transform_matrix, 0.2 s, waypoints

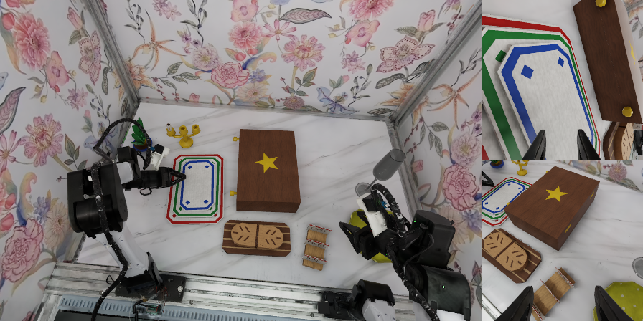R 170 -231 241, 67 46 -58, 57 -82 1, 56. L 351 284 59, 41 -76 -51, -23 -62 75, 29. Camera -101 41 899, 54 4 -84, 9 -100 2
right matrix: 0.474 0.574 0.668 0.170 0.338 -0.819 0.464 -0.231 0.813 0.006 -0.582 0.241; gripper: 0.056
left matrix: 0.884 -0.227 0.409 0.351 0.192 -0.621 -0.760 0.284 0.427 0.750 -0.506 0.059; gripper: 0.029

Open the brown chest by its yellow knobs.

left matrix: 0.826 -0.457 0.330 0.339 -0.024 -0.613 -0.790 0.254 0.564 0.644 -0.517 0.071; gripper: 0.032
